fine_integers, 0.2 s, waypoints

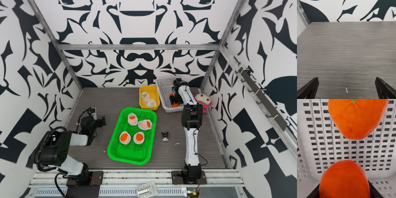R 513 -291 58, 15 -1 -99, 13 -99 3, 55. L 386 305 74, 92 4 -40, 3 -100 -2, 92. Camera -121 -62 892, 64 -1 -77, -1 -100 0
51307,-29066,5763,31083,2028,2359,5504,38625,30519,7426,-26018,-229,-17015,9240

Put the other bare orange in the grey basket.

52701,-28615,4292,31170,2541,2989,4472,38637,30521,7451,-26009,-231,-17025,9240
